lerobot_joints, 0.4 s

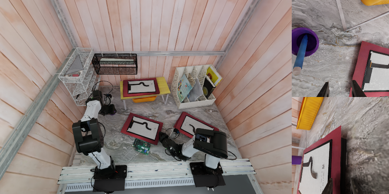R joints 66 106 20 49 40 86, 233 -41 21, 83 31 -46, -22 -59 -78, 25. L joints 12 100 76 -51 23 13, 377 315 123, 31 -34 -89, -12 -94 32, 32. Camera -104 103 896, 62 -4 -78, -4 -100 2
{"right_j1.pos": 65.7, "right_j2.pos": 106.2, "right_j3.pos": 20.4, "right_j4.pos": 49.3, "right_j5.pos": 40.0, "right_j6.pos": 86.1, "right_grip.pos": 27, "left_j1.pos": 12.2, "left_j2.pos": 99.8, "left_j3.pos": 75.6, "left_j4.pos": -51.0, "left_j5.pos": 23.4, "left_j6.pos": 13.0, "left_grip.pos": 35}

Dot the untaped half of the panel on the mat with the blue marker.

{"right_j1.pos": 65.5, "right_j2.pos": 106.2, "right_j3.pos": 20.0, "right_j4.pos": 50.7, "right_j5.pos": 38.5, "right_j6.pos": 86.0, "right_grip.pos": 28, "left_j1.pos": 13.7, "left_j2.pos": 103.2, "left_j3.pos": 81.9, "left_j4.pos": -52.6, "left_j5.pos": 13.8, "left_j6.pos": 14.0, "left_grip.pos": 36}
